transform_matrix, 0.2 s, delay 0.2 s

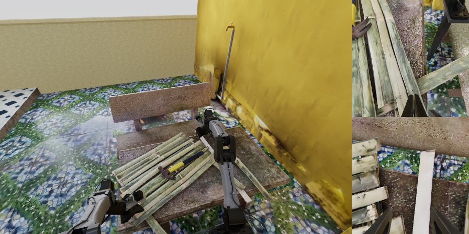R 603 -361 79, 53 6 -84, 17 -98 3, 55. L 177 127 93, 1 -77 -64, -100 -2 0, 3. Camera -226 77 901, 78 -23 -59, -29 -96 0
right matrix: 0.829 0.170 0.533 0.603 0.162 -0.985 0.063 -0.361 0.535 0.034 -0.844 0.079; gripper: 0.055
left matrix: 0.015 -1.000 0.010 0.177 -0.644 -0.017 -0.765 0.127 0.765 0.005 -0.644 0.093; gripper: 0.003

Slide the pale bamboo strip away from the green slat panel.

right matrix: 0.806 0.081 0.586 0.620 0.073 -0.997 0.038 -0.384 0.587 0.012 -0.809 0.071
left matrix: 0.008 -1.000 -0.001 0.179 -0.645 -0.004 -0.764 0.122 0.764 0.007 -0.645 0.081; gripper: 0.000
